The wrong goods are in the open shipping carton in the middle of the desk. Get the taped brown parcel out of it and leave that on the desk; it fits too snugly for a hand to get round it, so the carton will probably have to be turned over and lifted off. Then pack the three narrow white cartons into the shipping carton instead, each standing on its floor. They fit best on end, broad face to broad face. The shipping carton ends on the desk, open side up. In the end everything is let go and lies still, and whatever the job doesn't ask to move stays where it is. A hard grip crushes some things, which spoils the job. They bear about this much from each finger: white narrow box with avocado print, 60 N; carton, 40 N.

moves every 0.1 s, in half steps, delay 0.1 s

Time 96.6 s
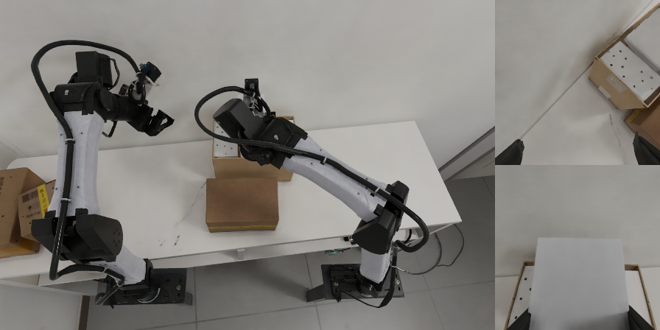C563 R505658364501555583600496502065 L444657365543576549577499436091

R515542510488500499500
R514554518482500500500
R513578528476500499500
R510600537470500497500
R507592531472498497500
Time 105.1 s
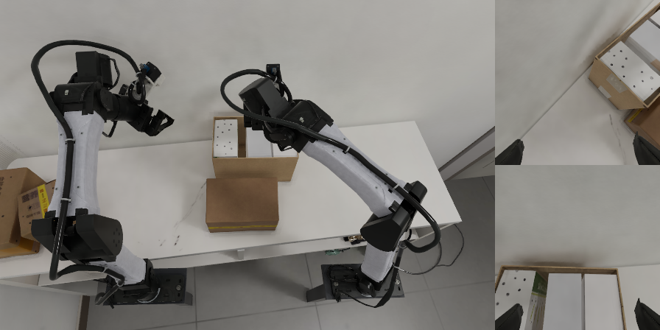C563 R517655368501562579600496502090 L444657365543576549577499436091

done
